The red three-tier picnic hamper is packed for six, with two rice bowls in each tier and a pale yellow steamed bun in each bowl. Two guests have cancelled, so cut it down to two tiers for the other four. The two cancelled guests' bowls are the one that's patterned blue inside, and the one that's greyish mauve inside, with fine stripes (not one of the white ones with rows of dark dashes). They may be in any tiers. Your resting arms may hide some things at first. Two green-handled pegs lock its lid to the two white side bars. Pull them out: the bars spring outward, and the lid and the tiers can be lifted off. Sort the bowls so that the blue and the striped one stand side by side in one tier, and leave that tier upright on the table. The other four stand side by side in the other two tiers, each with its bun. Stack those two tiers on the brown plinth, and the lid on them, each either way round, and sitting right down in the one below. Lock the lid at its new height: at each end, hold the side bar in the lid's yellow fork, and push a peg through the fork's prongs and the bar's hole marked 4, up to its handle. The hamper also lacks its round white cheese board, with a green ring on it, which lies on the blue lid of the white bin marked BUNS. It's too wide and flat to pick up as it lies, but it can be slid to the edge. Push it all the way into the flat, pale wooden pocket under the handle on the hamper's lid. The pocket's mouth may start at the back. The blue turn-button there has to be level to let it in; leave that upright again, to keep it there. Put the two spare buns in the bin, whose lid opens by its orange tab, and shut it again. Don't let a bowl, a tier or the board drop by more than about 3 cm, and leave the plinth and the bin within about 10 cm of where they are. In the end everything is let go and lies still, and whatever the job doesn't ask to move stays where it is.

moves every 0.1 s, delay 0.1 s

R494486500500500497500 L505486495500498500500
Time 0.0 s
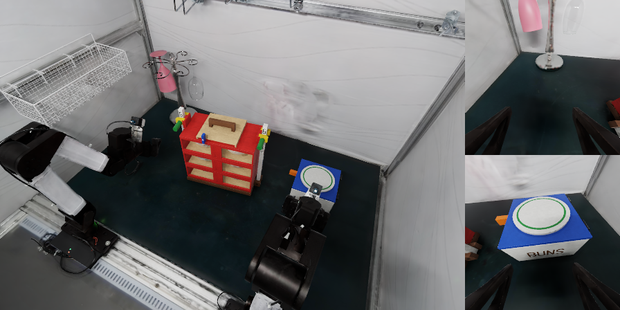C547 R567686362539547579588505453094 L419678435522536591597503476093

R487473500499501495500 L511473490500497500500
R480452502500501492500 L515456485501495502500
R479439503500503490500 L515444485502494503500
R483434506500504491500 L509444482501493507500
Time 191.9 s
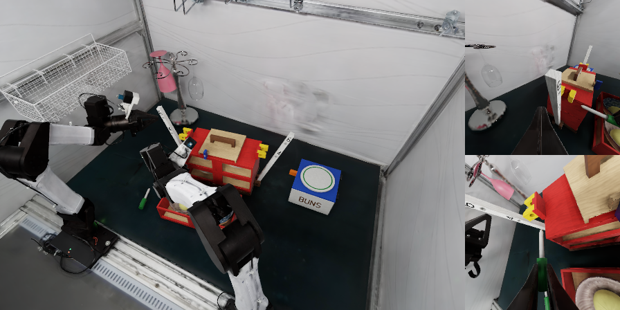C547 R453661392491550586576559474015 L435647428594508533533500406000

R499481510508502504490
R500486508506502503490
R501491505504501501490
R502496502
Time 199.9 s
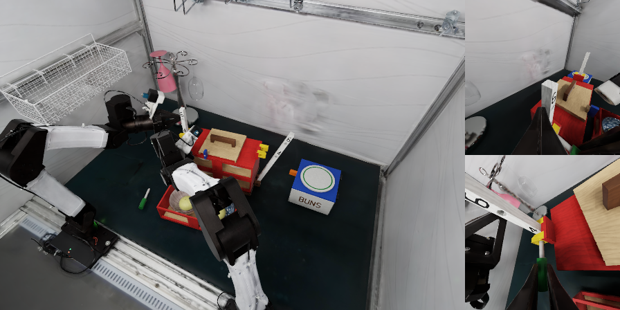C547 R456657405490544589573564477016 L458640421594508534534500406000

R504500507
R504500507
R504500507
R504500507
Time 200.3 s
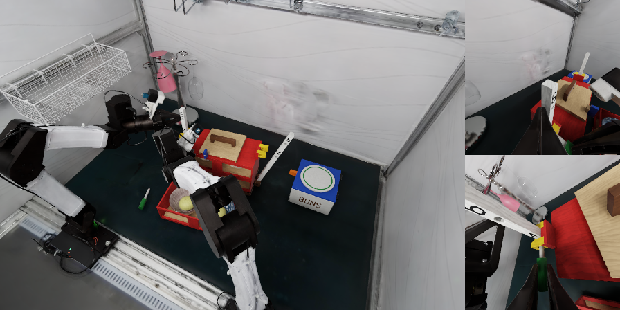C547 R457657407490544589573564477016 L458640421594508534534500406000

R504499508
R504499507
R504499508
R504499508
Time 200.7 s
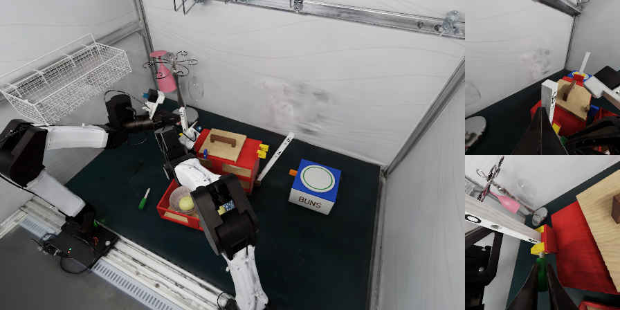C547 R458657409490544589573564477016 L458640421594508534534500406000

R504499508
R503499505
R502500502
R502500501
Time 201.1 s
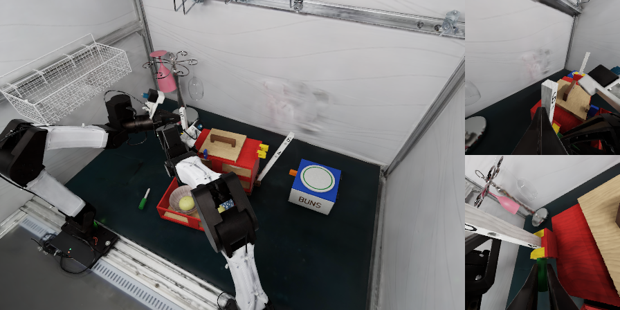C547 R458657411490544589573564477016 L458640421594508534534500406000

R502500501
R502500501
R502500501
R502500501
R502500501
R502500501
R502500501
R502500501
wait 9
R501500501500500500515
R501500501500500500515
R501500501500500500513
R495500497
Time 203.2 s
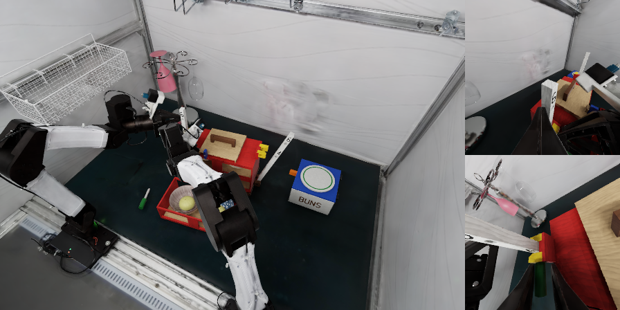C547 R462656413492544589573564475029 L458640421594508534534500406000

R491501496
R490500495
R492500496
R495501497
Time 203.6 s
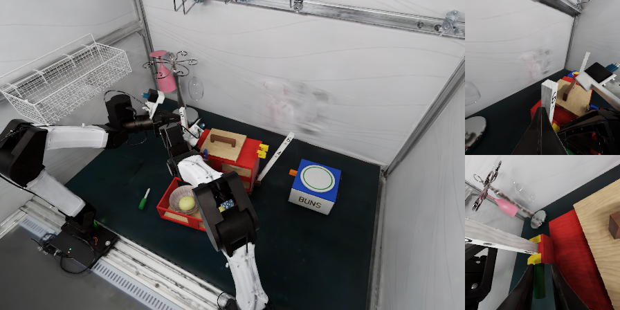C547 R460656412491544589573564476029 L458640421594508534534500406000

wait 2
R499497487 L487499496500499501500
R498494474 L475498491
R500488463500498500500 L471499485496494503500
R503475459501497501500 L472501481494489506500
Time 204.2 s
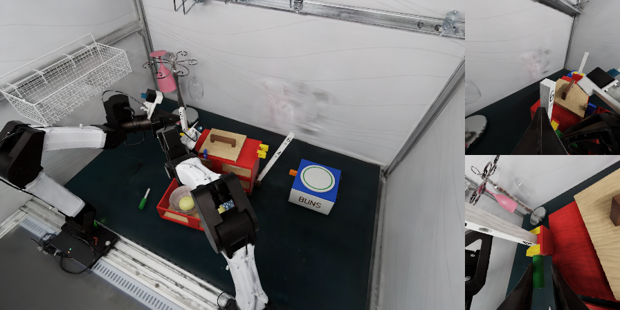C547 R458657405489545588575562477029 L453638418593509536536499407000

R515465469500493500500 L483508479492485508514
R525459480500488499500 L488518483489481510505
R525466486498486498500 L492526488488482511500
R532478487495486494500 L489531490487480511500
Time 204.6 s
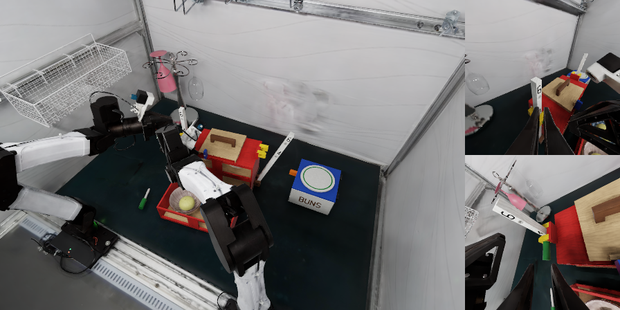C547 R463644401482542589575564485029 L452637410589515543543498410001

R532488485493484491500 L486532489487479511506
R535489483492482489500 L485532484487479510506
R525489485494486492500 L485524492491483508505
R525486483495487493495 L481526493491482508507
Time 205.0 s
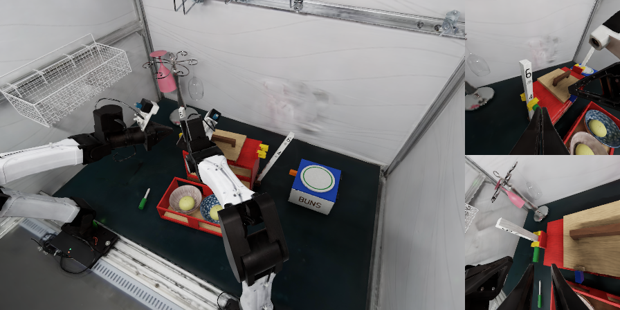C547 R476642399477550583582556489029 L452642403582526551554493416003

R526485481496486493495 L480529491490481508507
R534484479495486492500 L480532482490481509500
R529484483497489494500 L482525488492484507500
R527484480497490494494 L478527491492482507507
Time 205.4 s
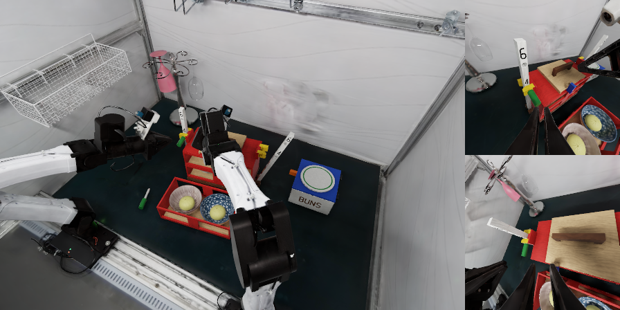C547 R486640397474556579587549493025 L451647397575535556563491422009

R527488476496488494494 L475531491492480508507
R533490472495488493500 L474535484491480509500
R528489478497491495500 L476527490493482508500
R526489476497491496495 L472528493494480508508
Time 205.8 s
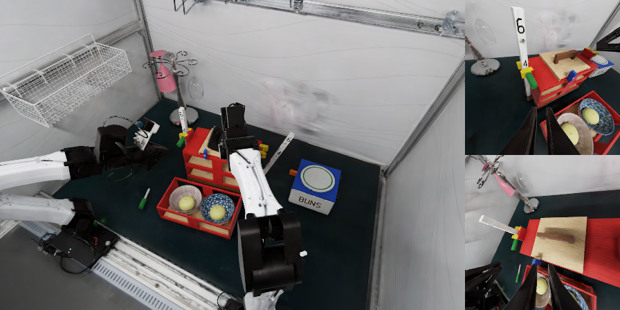C547 R497639392473562574590543497020 L448654391566543561571489430015

R525491473497489496495 L470531492493479508508
R531492470496489495500 L468535485493479509505
R525490475497491496500 L471528492495481508500
R522490474497490496494 L468529493495480508509
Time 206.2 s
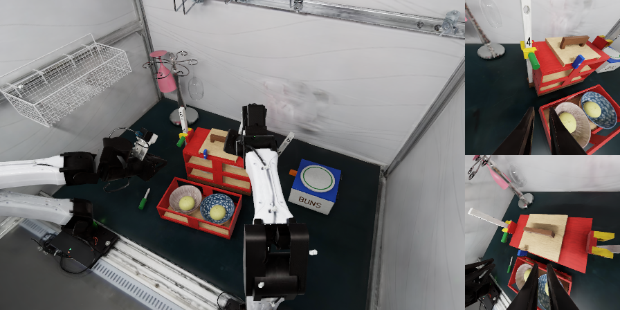C547 R509639387472567569593537501014 L444661384555553565580489441025

R522492471497489496494 L466532492496479508508
R529495467497488496500 L465537486495479509500
R523494472498491498500 L469531492497481509500
R521494475499488498500 L467529495498480508500
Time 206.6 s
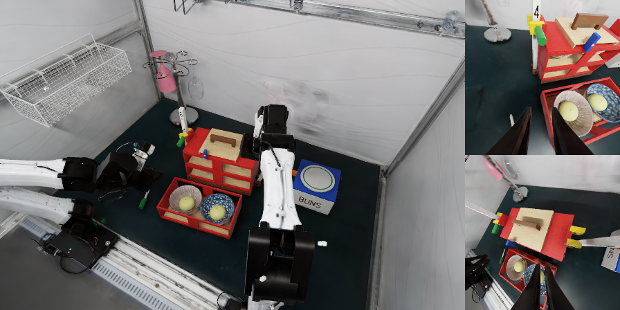C547 R519640382472570565594533505010 L440669378546559566586489449031

R522494477500486497500 L466529495499480508500
R529495476500484497500 L466531491499481508500
R522498481499487498500 L469525497501484507500
R519505487500485499500 L466523499502483507505
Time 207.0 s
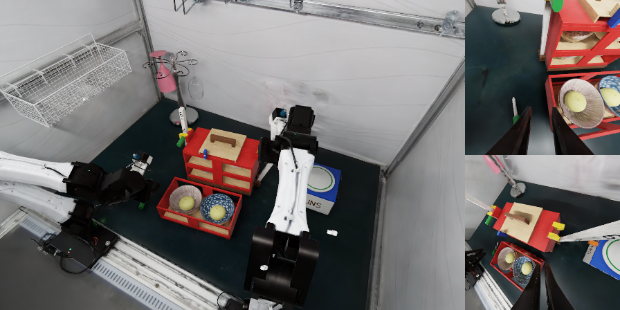C547 R531638377471571564595527513010 L436677373535566566591491460031

R520509491501482499500 L465522499503482506505
R529509494503481499500 L464526495503482508500
R521505494503485500500 L468519500504485507500
R516504499506484500490 L466517503506484506500
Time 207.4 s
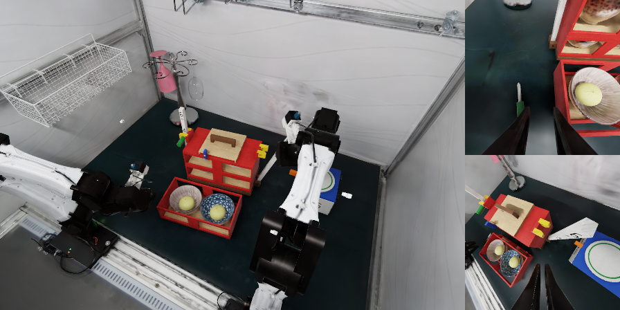C547 R543642377467572561594521526005 L431685368524570567596494473036

R514504503509481500490 L465517504508483505500
R517503506510482501500 L465518503509484506500
R521506508512483501500 L467514506509486505500
R514505509513483502500 L472506509510488503500
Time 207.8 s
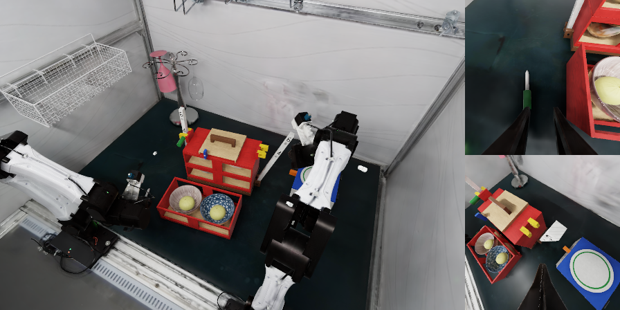C547 R550645380461568562591515539000 L426691366514571569599497483036

R509502510513484503500 L476502510510490502500
R505498511515484503500 L479499511510493504500
R501496511516486504500 L481496512509496504500
R498494510516487505500 L482494513509498505500
